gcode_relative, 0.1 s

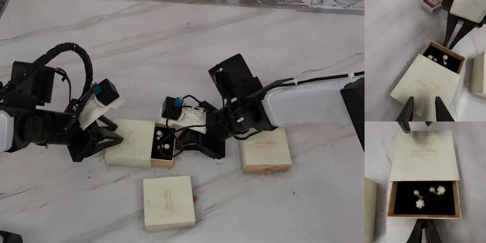R 284 38 27, -2 70 -72, 100 2 -2, 10. L 272 172 68, 37 -67 -65, -86 -51 4, 31. Camera -111 9 707, 55 4 -83, 8 -100 1

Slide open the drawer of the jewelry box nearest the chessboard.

T1 G91 G1 X0.0 Y0.0 Z0.0 A0.0 B0.0 C0.0 S7.6
T2 G91 G1 X0.5 Y0.1 Z-2.1 A0.0 B-0.3 C0.2 S30.4
